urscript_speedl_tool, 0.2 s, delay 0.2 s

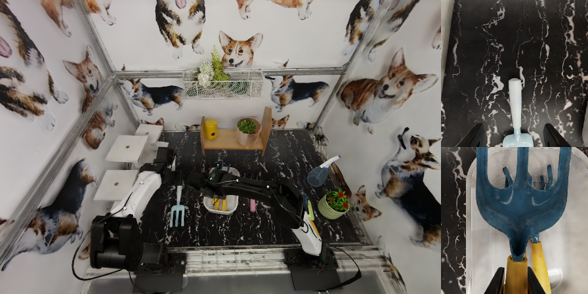R -18 774 390, 8 88 47, 99 0 -17, 21. L -220 739 425, -1 92 40, 100 0 2, 56. Camera 872, 0 76 64, 100 0 0

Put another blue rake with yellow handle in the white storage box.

speedl(in_tool([0.004, -0.004, -0.001, 0.00, 0.00, 0.00]), a=5) # right
rq_move(255) # right
speedl(in_tool([0.000, 0.000, 0.000, 0.00, 0.00, 0.00]), a=5) # left
rq_move(98) # left
